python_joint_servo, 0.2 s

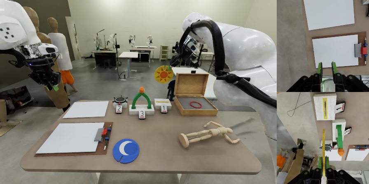R joints 29 33 -41 -54 52 86 93, 705 -209 337, 8 49 -87, -100 4 -6, 6. L joints -14 -36 14 -130 9 106 -3, 415 440 304, 18 0 -98, 2 -100 0, 22. Camera -87 5 555, 89 0 -46, 1 -100 1
right.servo_j([0.500, 0.584, -0.722, -0.945, 0.904, 1.498, 1.626])
right.gripper.move(0.006)
left.servo_j([-0.238, -0.621, 0.239, -2.265, 0.158, 1.844, -0.060])
left.gripper.move(0.022)

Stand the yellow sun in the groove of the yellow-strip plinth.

right.servo_j([0.569, 0.541, -0.718, -1.171, 0.877, 1.619, 1.533])
right.gripper.move(0.000)
